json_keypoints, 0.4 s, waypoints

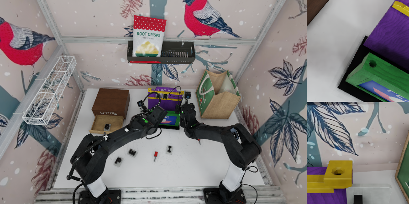R 479 -141 195, 98 -11 -14, -11 -99 0, 6. L 368 74 171, 74 8 -67, 34 -91 26, 39. Camera -128 72 919, 63 -3 -78, -2 -100 2
{"right": {"points": [360.5, -127.3, 211.1, 480.1, -127.8, 194.6, 477.2, -153.7, 194.7]}, "left": {"points": [279.7, 64.5, 252.0, 378.0, 47.4, 179.1, 358.1, 101.2, 163.9]}}

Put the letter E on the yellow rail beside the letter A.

{"right": {"points": [360.6, -127.4, 211.2, 479.8, -131.4, 194.3, 477.4, -151.2, 194.4]}, "left": {"points": [260.5, 106.8, 257.6, 333.9, 94.9, 158.9, 298.0, 140.3, 144.7]}}
